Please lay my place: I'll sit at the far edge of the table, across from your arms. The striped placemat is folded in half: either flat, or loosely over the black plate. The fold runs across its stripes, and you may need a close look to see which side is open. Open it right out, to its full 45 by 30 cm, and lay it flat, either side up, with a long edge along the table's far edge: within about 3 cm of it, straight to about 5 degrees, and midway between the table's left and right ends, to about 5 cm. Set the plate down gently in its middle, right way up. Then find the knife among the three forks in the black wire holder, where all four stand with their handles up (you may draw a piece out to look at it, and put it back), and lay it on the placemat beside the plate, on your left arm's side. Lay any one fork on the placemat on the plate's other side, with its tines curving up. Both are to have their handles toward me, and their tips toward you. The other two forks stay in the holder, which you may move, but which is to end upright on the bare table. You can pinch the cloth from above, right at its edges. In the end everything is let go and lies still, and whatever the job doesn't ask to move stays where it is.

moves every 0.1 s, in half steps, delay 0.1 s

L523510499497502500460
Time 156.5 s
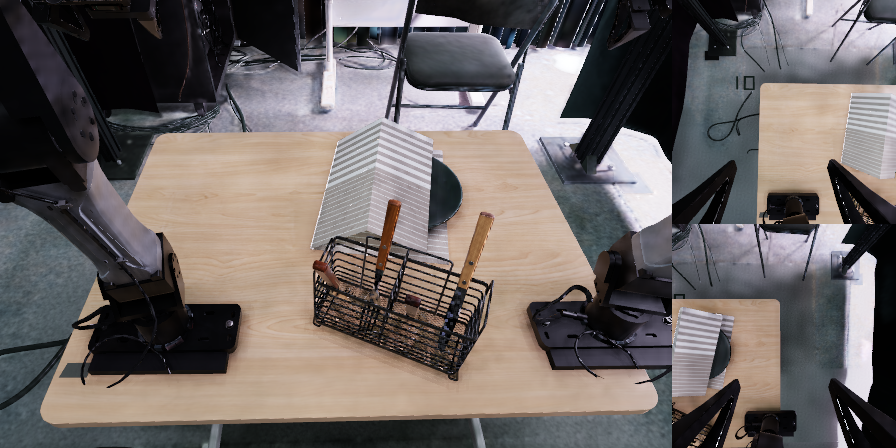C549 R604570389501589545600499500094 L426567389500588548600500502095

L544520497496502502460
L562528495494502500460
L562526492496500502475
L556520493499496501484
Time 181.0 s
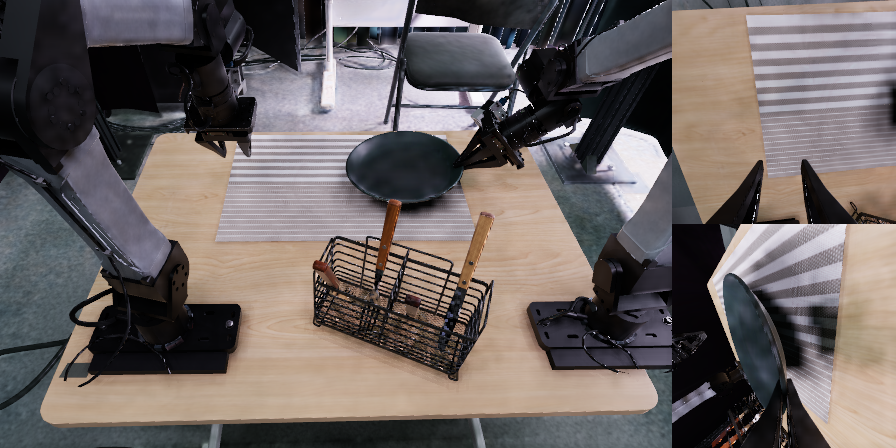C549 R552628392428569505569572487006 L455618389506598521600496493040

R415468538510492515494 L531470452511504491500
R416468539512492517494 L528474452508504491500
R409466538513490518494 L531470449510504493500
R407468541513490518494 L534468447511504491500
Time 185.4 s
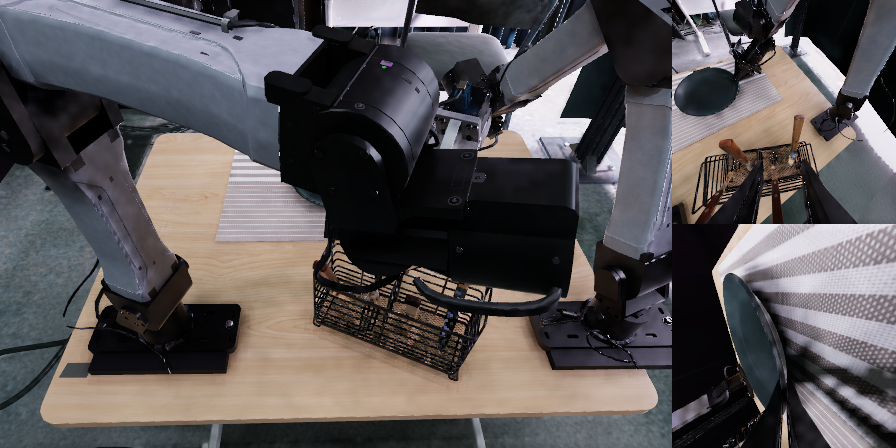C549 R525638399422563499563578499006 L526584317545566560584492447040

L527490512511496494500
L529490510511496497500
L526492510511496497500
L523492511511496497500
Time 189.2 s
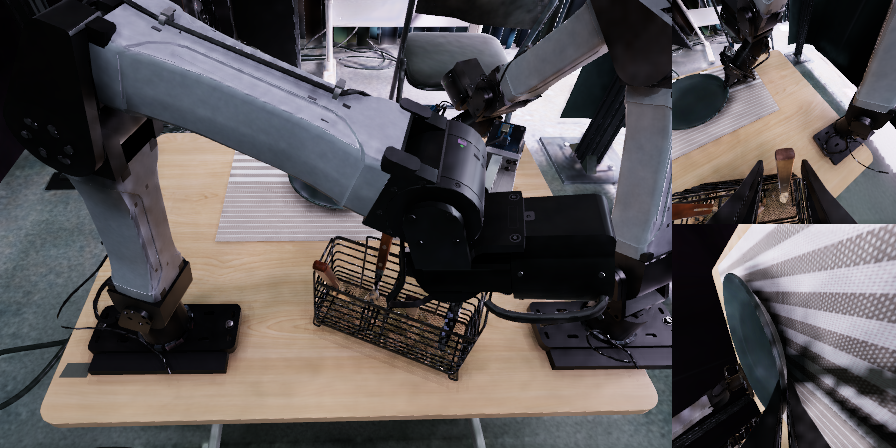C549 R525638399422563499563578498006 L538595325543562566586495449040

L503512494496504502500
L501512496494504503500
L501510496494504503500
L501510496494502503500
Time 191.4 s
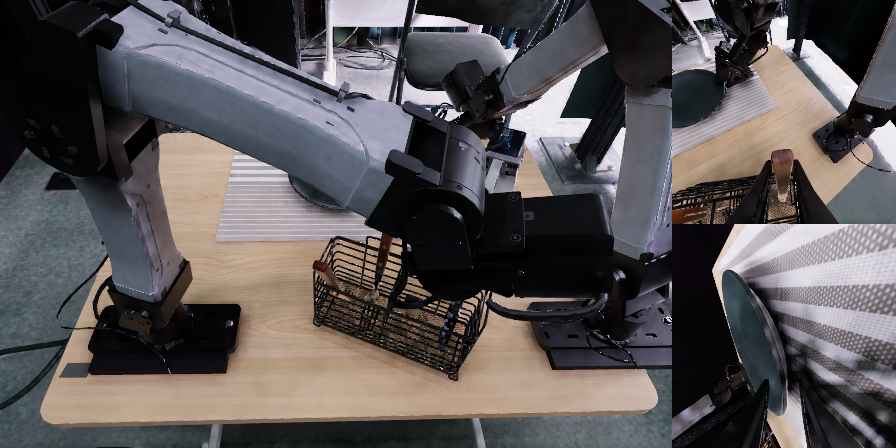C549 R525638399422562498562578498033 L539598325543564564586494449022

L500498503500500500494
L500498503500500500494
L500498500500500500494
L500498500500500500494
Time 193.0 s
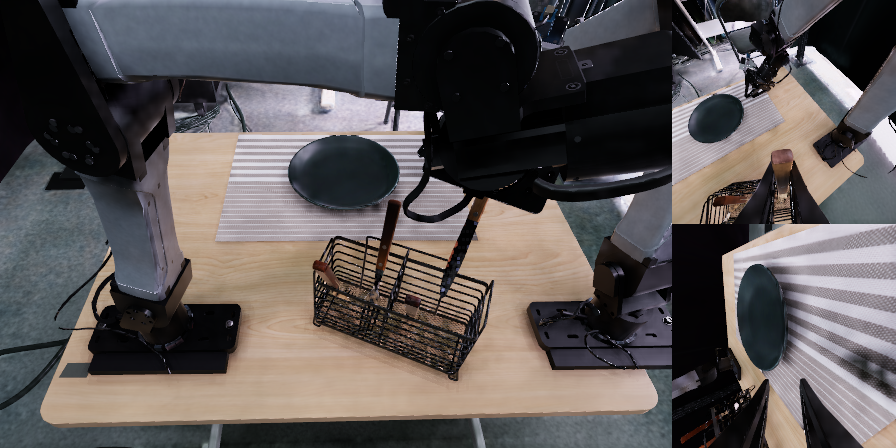C549 R538627396424565500564574521033 L539573331539564566585501448016

R516486468521472504500 L496450513498502511500
R519486463524468503500 L484466534490500510500
R520486461528464502500 L472482556482496510500
R517492467520472502500 L475496548482496510500
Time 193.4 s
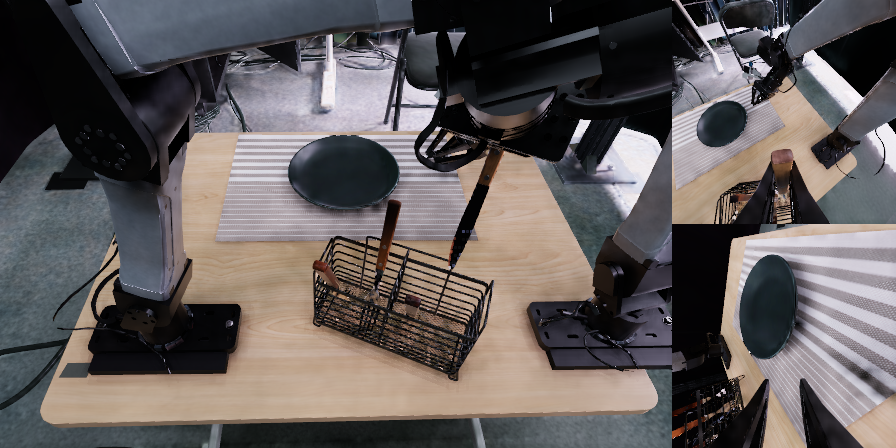C549 R541624393425566499560569540033 L539564335538565566586501449016

R517490464523470502500 L475502550477496504500
R520490461526468502500 L475514548472498501500
R517492467520474502500 L480514530474500498500
R520490464521470501500 L476506543474498492500
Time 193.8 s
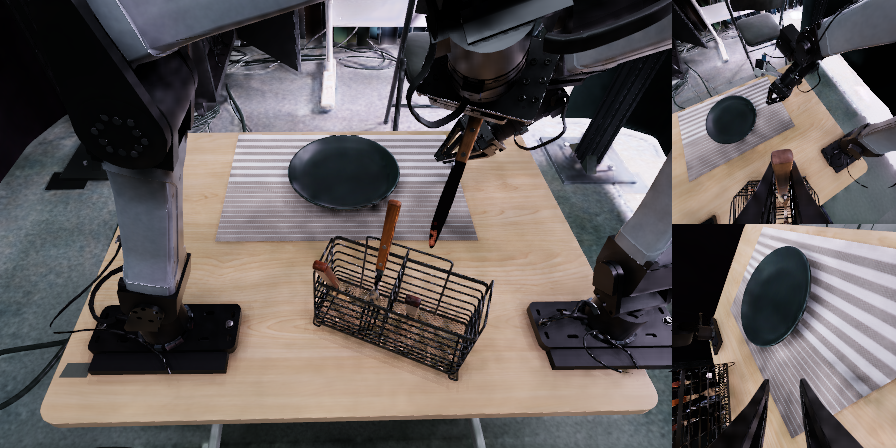C549 R543622390425566499554562557033 L535566346531572562589501454016

R521490463524466501500 L479500543473498488500
R525488455530462500500 L475504553468496487500
R528488452533460500500 L474506563467494485500
R525486450533458500500 L472512556467496485500
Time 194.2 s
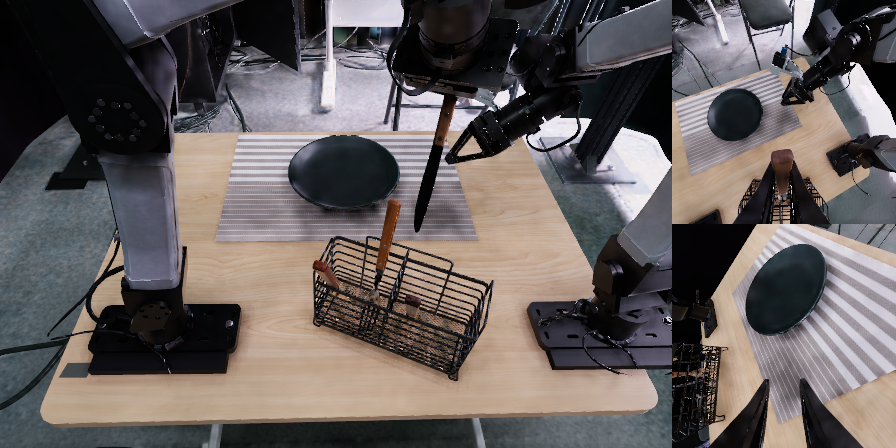C549 R547620387426567498544551574033 L530568357527579555592495461016

R525488450533458500500 L473516549467498485500
R522488447531458499500 L472520545468500487500
R521488446531458499500 L470522543468500487500
R514492456520468499500 L484510520477504487500
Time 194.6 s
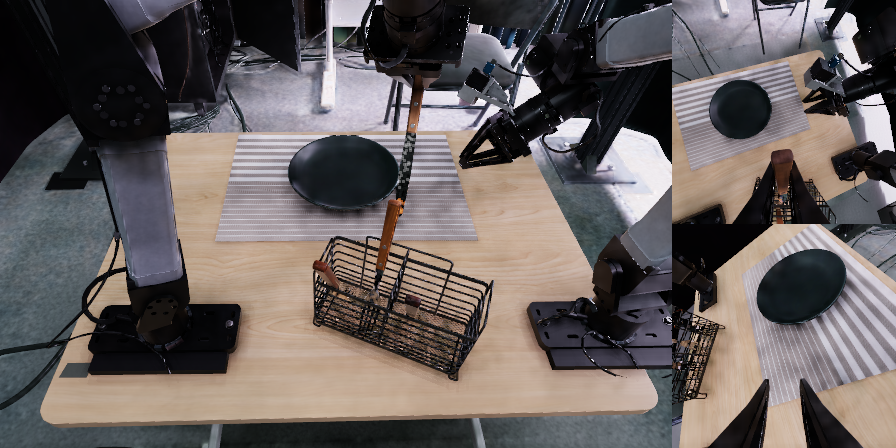C549 R550617382426567498531537588033 L524573368524585546594490469016

R511490456517468499500 L481512518478506485500
R511490453517468499500 L475516521480504486500
R510492457513472498500 L481512515483504486500
R508486453514472500500 L472516524484502488500
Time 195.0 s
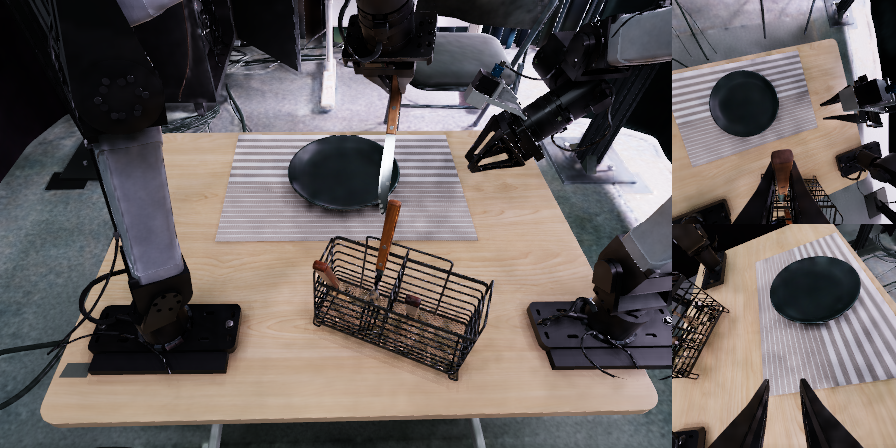C549 R551615378427568496516522596033 L518579374523590536595487473016

R505484450514470500500 L471522522481504488500
R504486452511472500500 L472522515483504489500
R495482446510470501500 L467524524483502489500
R490478441510466501500 L468526522484504488500
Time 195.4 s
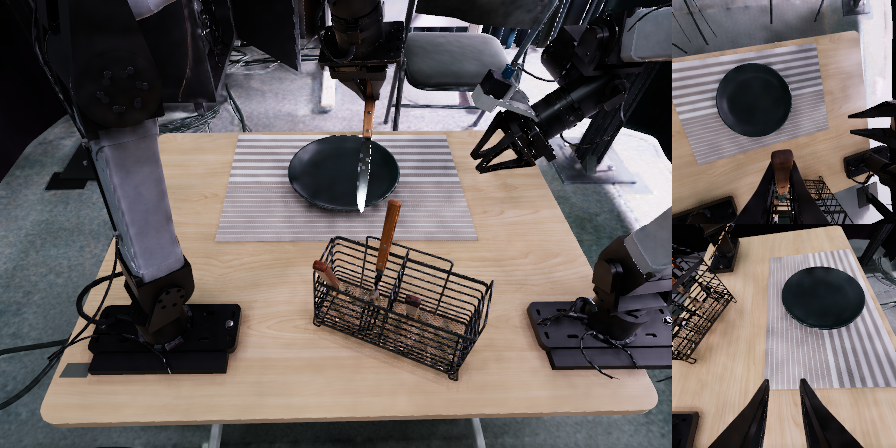C549 R552611374428569496502507600033 L509586381520594527597485478016

R488478442507468501500 L471522519484504488500
R475470439504468501500 L467524524484504488500
R467462439501468501500 L468526525484504488500
R463460443499472501500 L471530522484504491500
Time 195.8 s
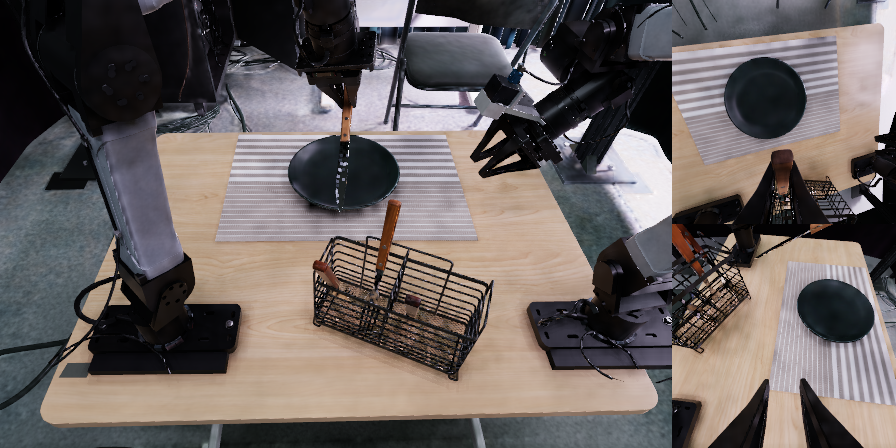C549 R549607367429569491486499599033 L501593387520596519597484482016

R462456450496476502500 L468538525483504492500
R462458453493482502500 L470546526480504492500
R462462456489484500500 L468554528479504494500
R460462457489486500500 L466558528477502495500
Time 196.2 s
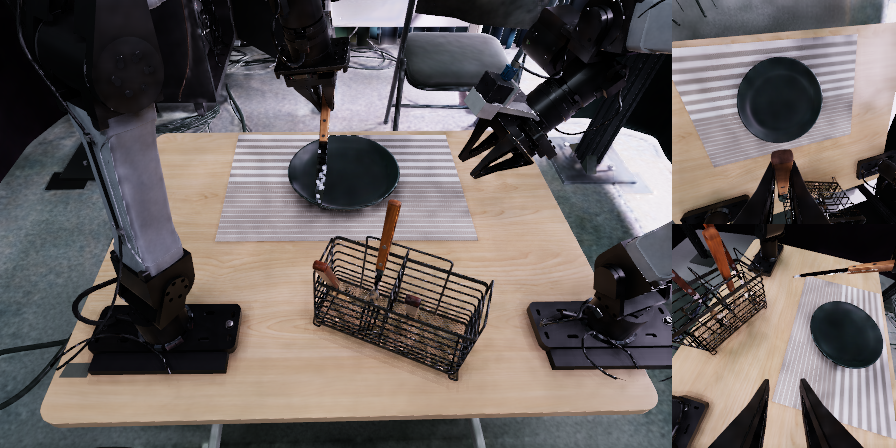C549 R543602361429569485473494596033 L494597391519597514597483485016

R462460459487488499500 L466556528477502495500
R460460457487488499500 L464556529476502494500
R460458457487488499500 L460556531476502494500
R458458457489486500500 L459554532476502494500
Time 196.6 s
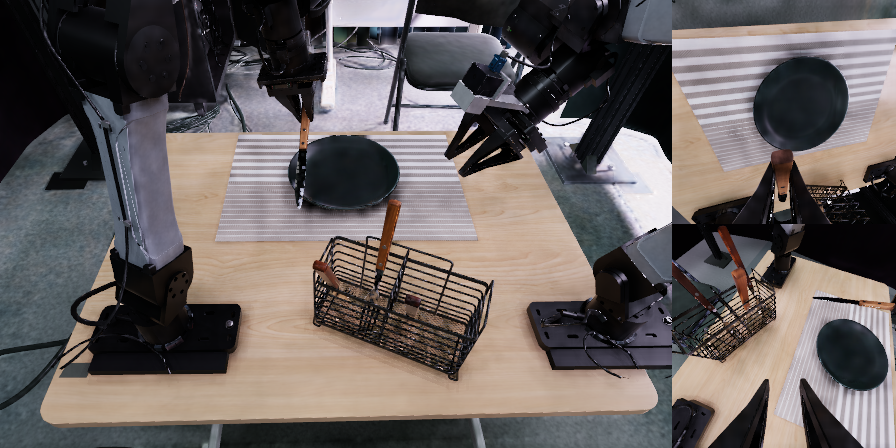C549 R536596355431569477463494593033 L484608399517599503598484490016

R461460460487488499500 L464544532480502492500
R456458456487486499500 L466540534480500492500
R452456455486484498500 L463542531479500494500
R458466460486486498500 L471534522480500492500
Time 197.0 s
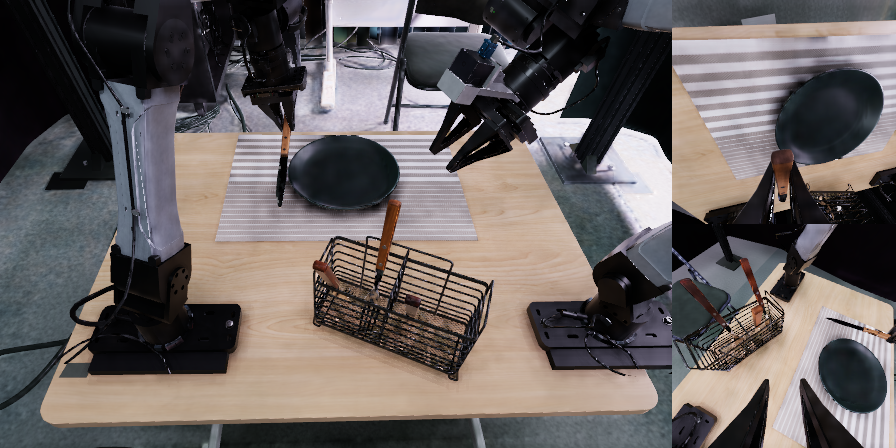C549 R528589349432567471455492589033 L475618406515599494599484494016

R455466460486486495500 L469536518479500494500
R450464456486484495500 L471534516477500492500
R455466460486486495500 L478528515480500492500
R452466461487486493500 L476534511480498492500
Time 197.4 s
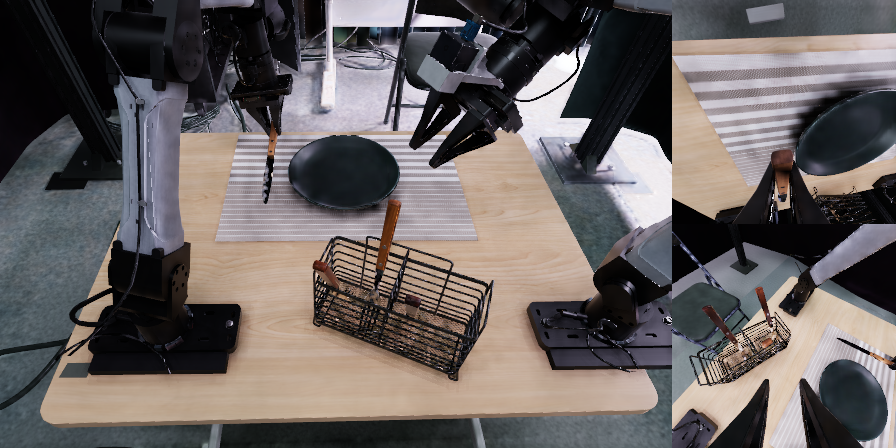C549 R520582342434566464446492584033 L468625412514598487599485496016

R452466458487484493500 L475536506479498494500
R450466456487482493500 L479532508481498494500
R446474452491480492500 L489538500484498493500
R444484445493476490500 L497540492487498493500
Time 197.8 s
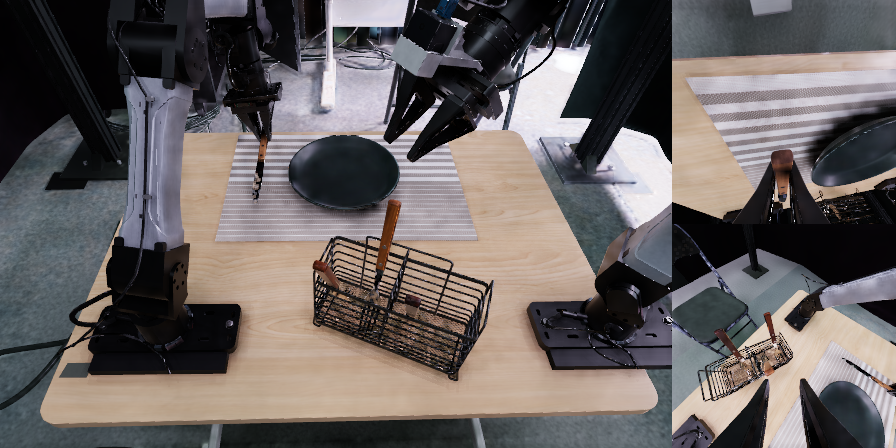C549 R512575336437565457438492578033 L462631416514597481599486498016

R453494453494478489500 L505530489490500493500
R459522453498476484500 L508534488491500492500
R466540457501476482500 L508534488491498492500
R467550456504476481500 L508534488491498492500
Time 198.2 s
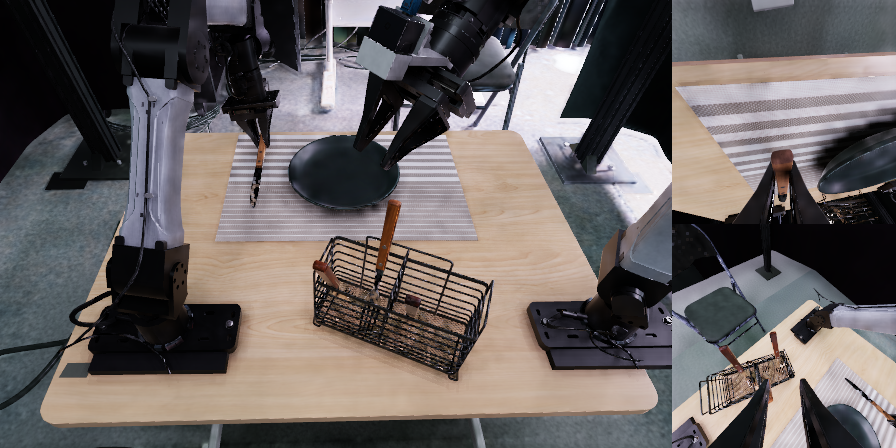C549 R505572329443566450429492570033 L461635416514597480599486498016

R473548464507478484500 L510528490493498493500
R481542474507482487500 L510522490493498493500
R484536479507484490500 L510516490493496493500
R485532483505486491500 L508516488493496493500
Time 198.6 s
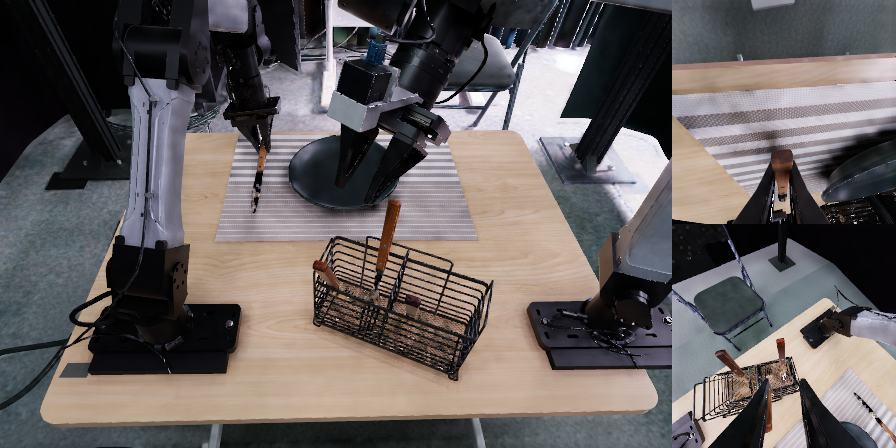C549 R500579322455571447421495561033 L461638416514597480599486497016

R487530485504488490500 L509516487491496492500
R487526488503490491500 L508514486490496493500
R488524489503490491500 L509512487490496493500
R490524488501490493500 L509512487491496492500
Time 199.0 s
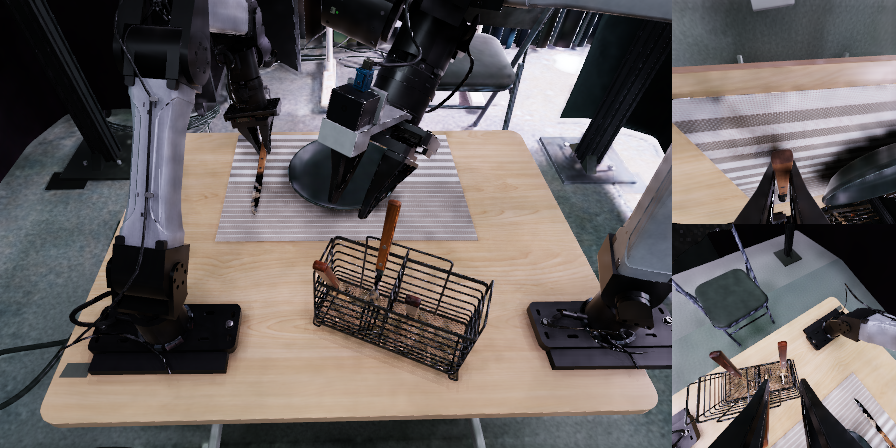C549 R499582320458574447418494557033 L461639416514597480599486497016

R490526488501490493500 L509512487491496492500
R491522489500492492500 L509510487493496493500
R493518493500494492500 L508510488493498493500
R493516496498496493500 L508508488493498493500
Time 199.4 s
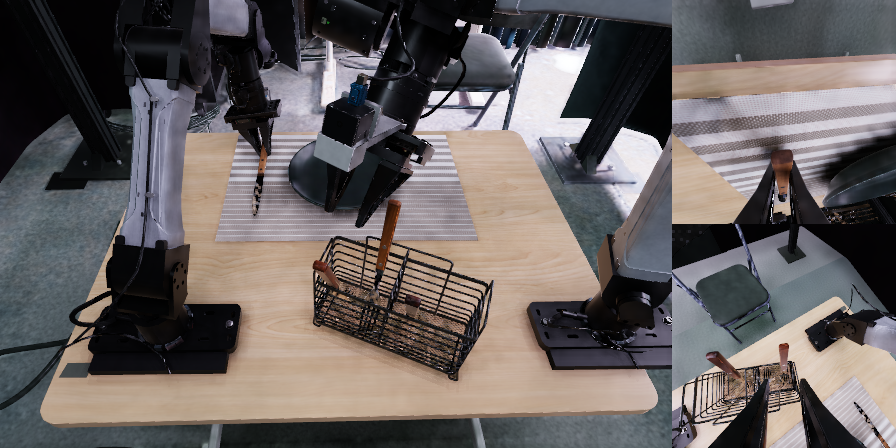C549 R498584319461575447416494554033 L462640416514597479599485498016

R496512496498496493500 L507506490493498493500
R497512494497496494500 L505506491494498495500
R497512494497496494500 L505506491494498497500
R498512493497498494500 L505506491
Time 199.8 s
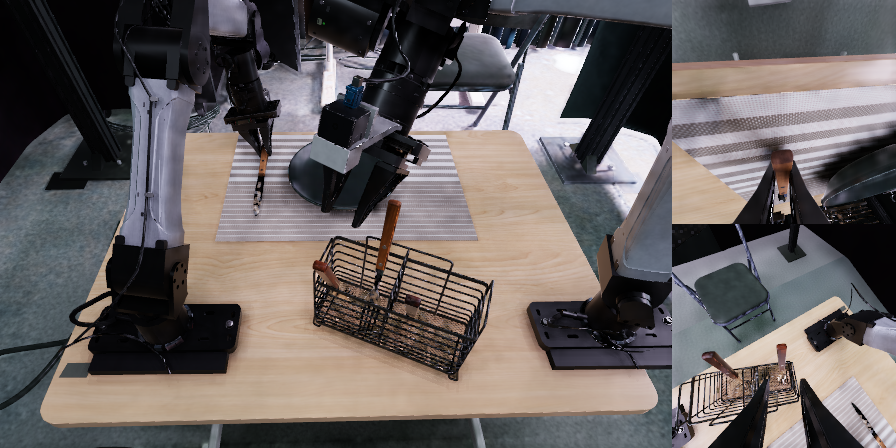C549 R497584319461576447415494553033 L462640416516596479599483499016

R500506494 L505504491
R501500496 L503504491
L501504493
L500504492
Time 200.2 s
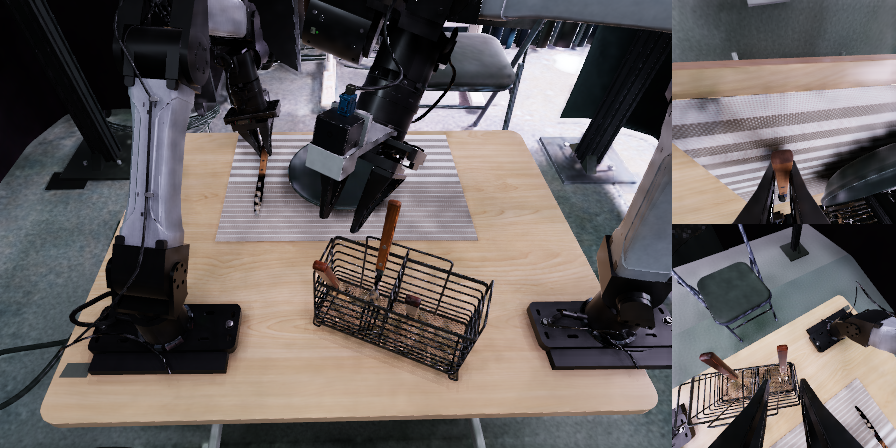C549 R497586319463576447415495552033 L462640416517596478598482499016

L501504493
L501504493
L501504493
L501504493
L500504494
L500504494
L500504494
L500504494
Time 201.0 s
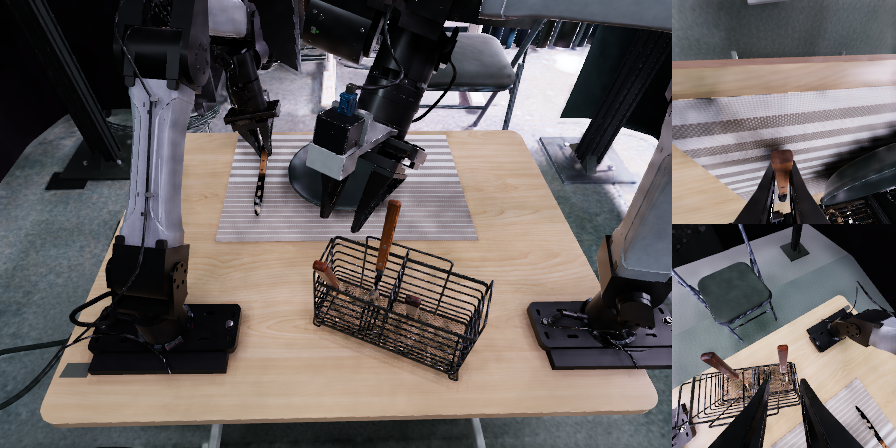C549 R497586319463576447415496552033 L462640416517596478598482500016

L500504494
R497518492500500500506 L500504494497500500519
R491536483501498499506 L500504494497500500519
R489548479 L496476493497502503512
R485548481 L486448495499502507500
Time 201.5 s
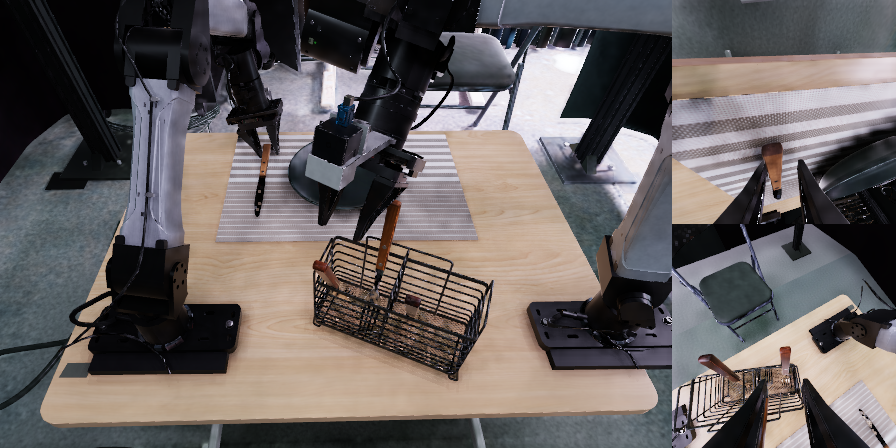C549 R497588317465576445414497551039 L464640415521595477598479500033

R484538491506502503500 L484440496499502507500
R484532493506504503500 L480416501507502507500
R486528495506504503500 L476400502514502505500
R487526496506504503500 L473392497514502505500
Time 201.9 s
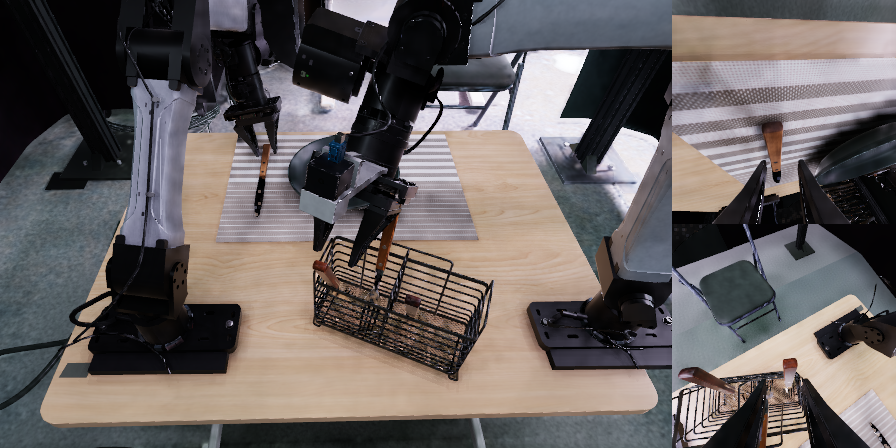C549 R496594313466576445414498550039 L463636411519593469598481502034

R490520502506504503500 L478398506520502505500
R492516503507504501500 L473396511524502503500
R492516503507504501500 L471402508526502502500
R496518502506502500500 L468408505524504503500
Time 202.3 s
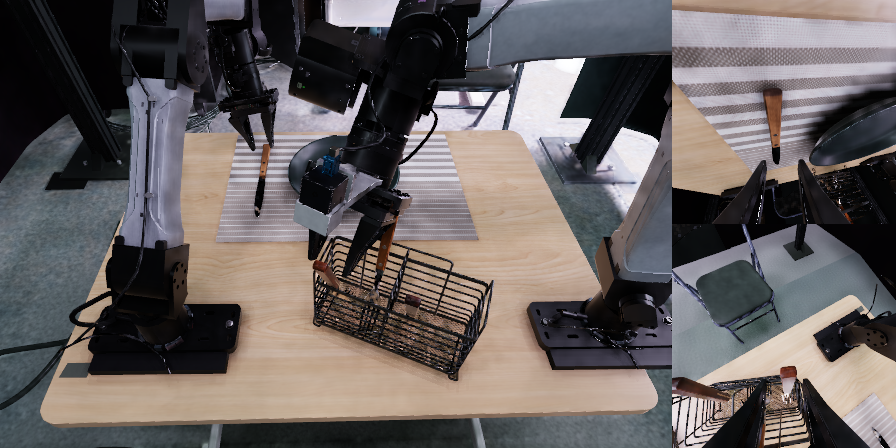C549 R494596312465576445414497551039 L462629408519592466598481503034

R496520502506502500500 L469412507526504502500
R497518503506504500500 L475420506524504503500
R497518503506504500500 L476426508524504503500
R499516504506502500500 L478432509524504503500
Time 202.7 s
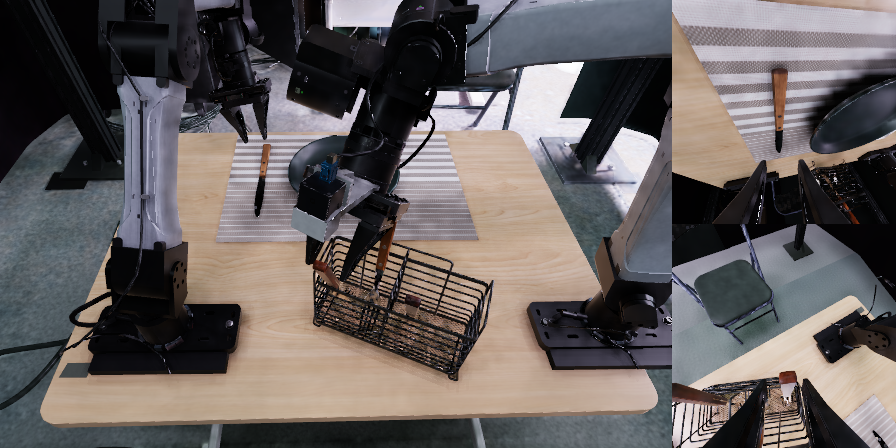C549 R494597312465576445414497551039 L460623406519592467598481503034

R497512506506502500500 L478434509524506503500
R497512506506502500500 L476432511524504503500
R497514503506502500500 L476432508524504503500
R497514503506502500500 L476436508523504505500
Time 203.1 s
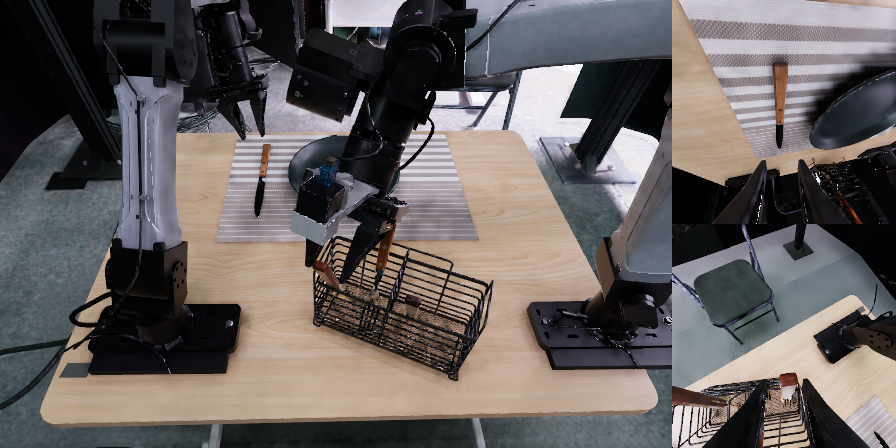C549 R493597311465576445414497551039 L459621406519593467598481503034

R499514504506502500500 L479440508521504504500
R500514506506504497500 L480444506521504504500
R502514507506504497500 L482446508520504505500
R500510506 L482446508520504505500
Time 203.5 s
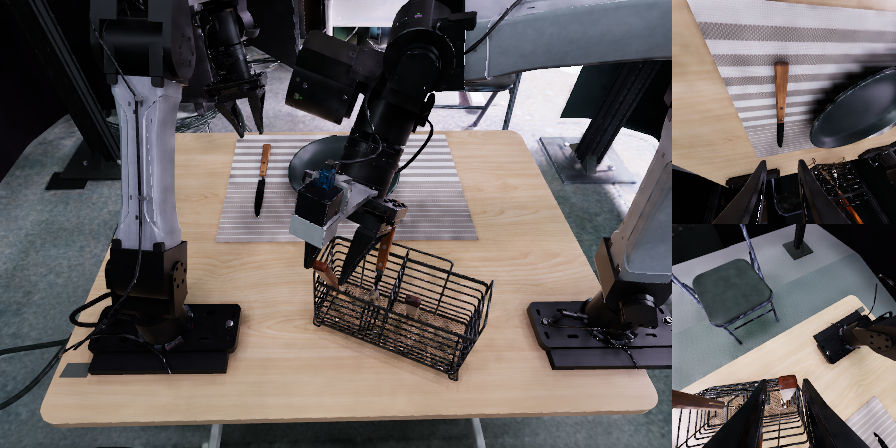C549 R493598311465576446414497551039 L459620406519593468598481503034

R499506504 L482446508520504505500
L485448508519504504500
L489458506514502502500
L494476503508502500500
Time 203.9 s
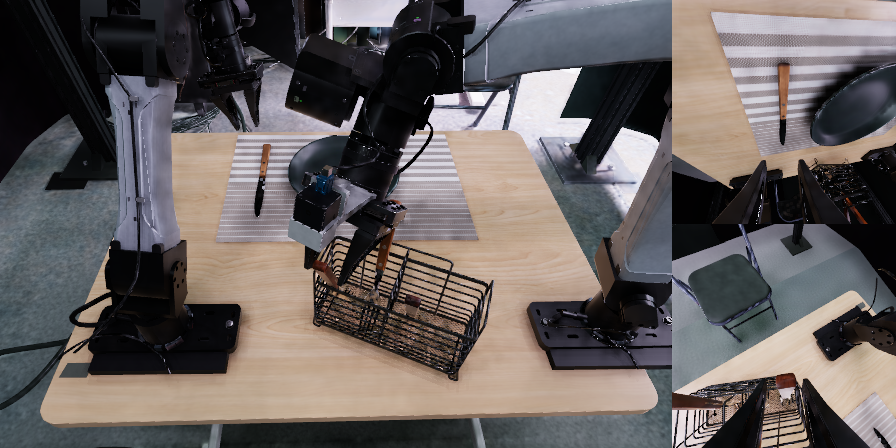C549 R493599312465578448415496552039 L457615407518595474598482500034

L499494499
L500502497
L500504497
L500504497
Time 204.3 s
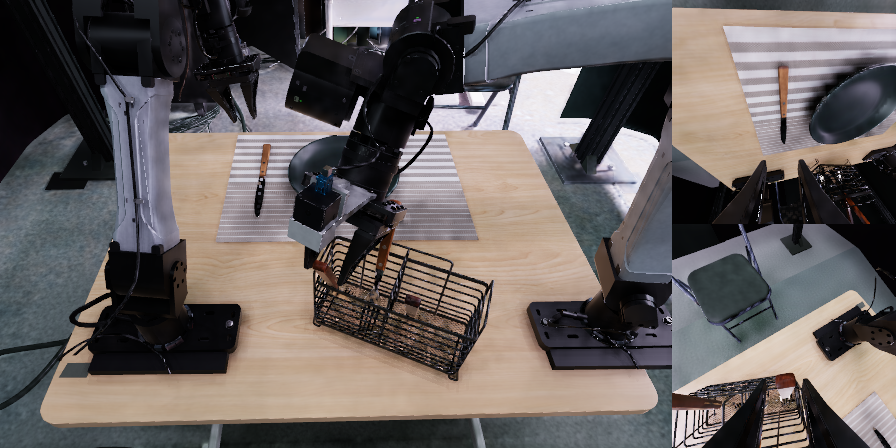C549 R493599312465578448415496552039 L457613407517596477598482499034

L500504497
L501504499
L500504497
L500504497
L500504497
L500504497
L500504497
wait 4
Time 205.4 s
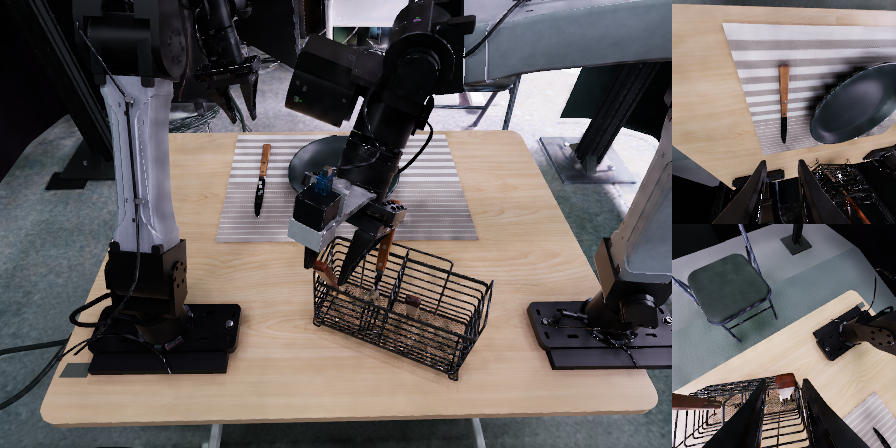C549 R493599312465578448415496552039 L457613407517596476598482499034

R501500499499500501495
R501500499499500501495
R501500499499500501494
R499496499500498503494
R499494499500500503494
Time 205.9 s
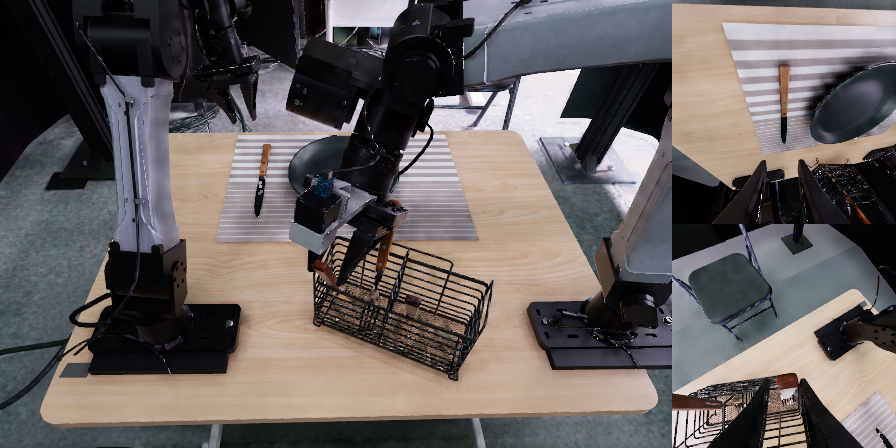C549 R493600312465578448415497552032 L457613407517596476598482499034

R499494499500500503494
R499494499500500503494
R500494500499500501494
R501496499500500500494
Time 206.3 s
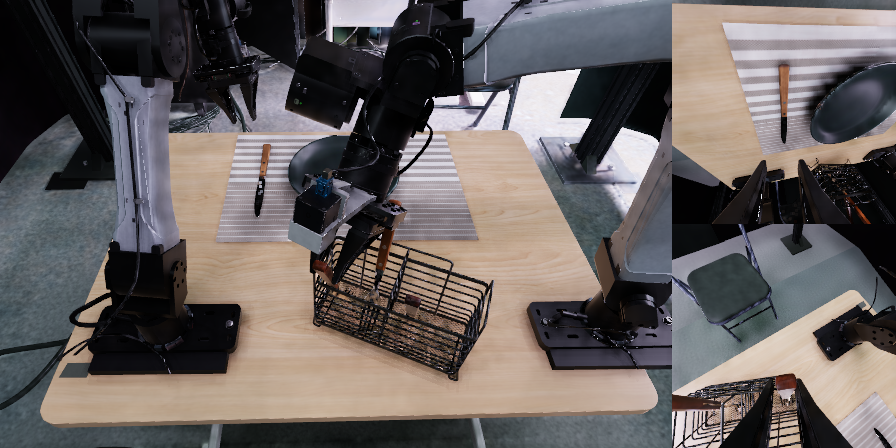C549 R493600312465578448415496552023 L457613407517596476598482499034

R501496499500500500494
R500496500500500500494
R501496501500500500494
R501496501500500500494
